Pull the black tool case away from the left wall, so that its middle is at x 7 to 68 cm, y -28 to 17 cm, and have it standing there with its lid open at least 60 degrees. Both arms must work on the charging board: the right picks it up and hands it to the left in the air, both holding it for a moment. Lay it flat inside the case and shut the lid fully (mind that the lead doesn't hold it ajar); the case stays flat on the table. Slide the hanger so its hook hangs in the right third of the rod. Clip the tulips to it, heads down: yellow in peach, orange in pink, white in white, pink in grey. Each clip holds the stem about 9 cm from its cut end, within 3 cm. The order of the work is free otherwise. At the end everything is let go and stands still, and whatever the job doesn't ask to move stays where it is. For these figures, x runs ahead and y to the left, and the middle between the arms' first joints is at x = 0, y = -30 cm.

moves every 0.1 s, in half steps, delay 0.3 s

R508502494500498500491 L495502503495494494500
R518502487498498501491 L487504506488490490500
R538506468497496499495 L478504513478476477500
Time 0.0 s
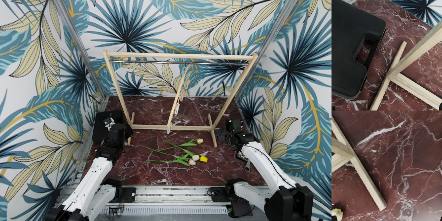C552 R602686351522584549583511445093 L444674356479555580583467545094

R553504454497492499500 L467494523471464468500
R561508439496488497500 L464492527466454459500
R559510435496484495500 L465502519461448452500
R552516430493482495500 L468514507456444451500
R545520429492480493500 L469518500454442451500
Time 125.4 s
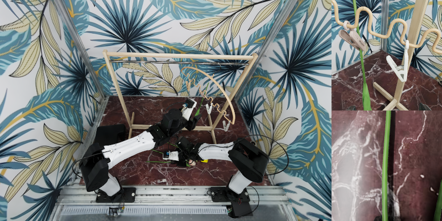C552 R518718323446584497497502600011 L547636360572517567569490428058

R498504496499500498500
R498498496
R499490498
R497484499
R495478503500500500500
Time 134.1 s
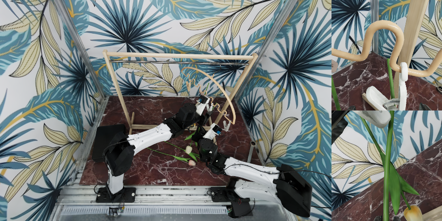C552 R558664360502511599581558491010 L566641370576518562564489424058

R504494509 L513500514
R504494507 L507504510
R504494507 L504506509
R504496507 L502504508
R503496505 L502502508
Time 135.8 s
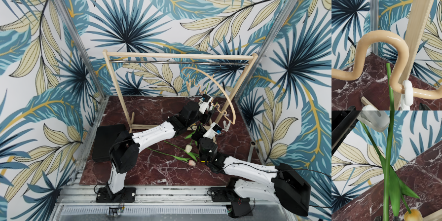C552 R559664361504510599581558491010 L569641372576518562564489424058

L500500500499500498482
L500500500499500498482
L503498496499500498476
L504494494499502498486
L504492489501502497466
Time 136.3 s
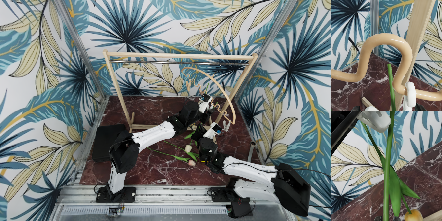C552 R559664361504510599581558491010 L569641372576518562564489424045

L506488486501502497473
L507488483501504497482
L507488483501504497482
L508488485501502497482
L508488485
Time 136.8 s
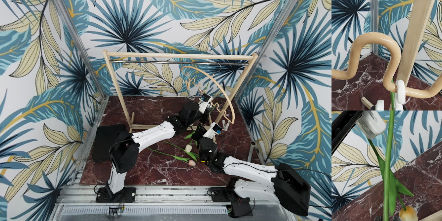C552 R559663361504510599581558491010 L569641372576519562564489424020

L506488486
L506488486
L508488485
L508488485
L508488485
L508488485
L506488486
L506488486
L504490489
L502490490
L503490492
L503490492
L503490492
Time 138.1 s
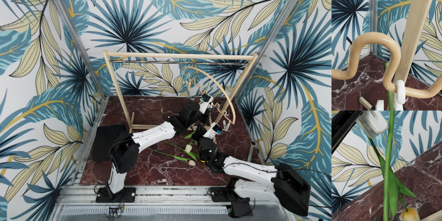C552 R559663361504510599581558491010 L570641372577518561564488424020

L503490492
L503490492
L501490493
L501490493
L500492496
L498492496
L498492496
L498492496
L498492496
L498492496
L498492496
L498492496
L497492499
L497492499
L496494500
L496494500
L496494500
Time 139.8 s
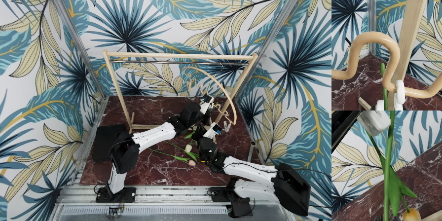C552 R559663361504510599581558491010 L570640371577518561563489423020

R500496500 L497494499
R500494500 L498496501
R500486500 L498498501
R502480499 L498500501
R502484499
R503484496
R503488496
R503486496 L497502504
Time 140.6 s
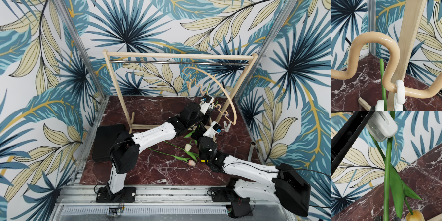C552 R558661362504509599580559491010 L570640370577518561563489423020

R503484496 L497502504
R501484497
R503490496 L497502504
R503496496
hold
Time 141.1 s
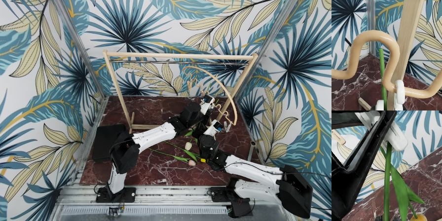C552 R558658362505509599580559491010 L571640370577518561563490423020

hold
hold
hold
hold
hold
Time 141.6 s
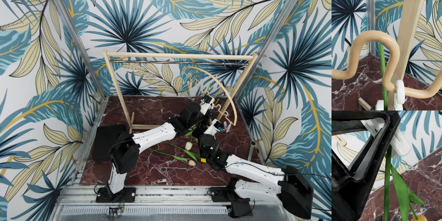C552 R559657362505510599580559490010 L571641370577518561563490423020

hold
hold
hold
hold
hold
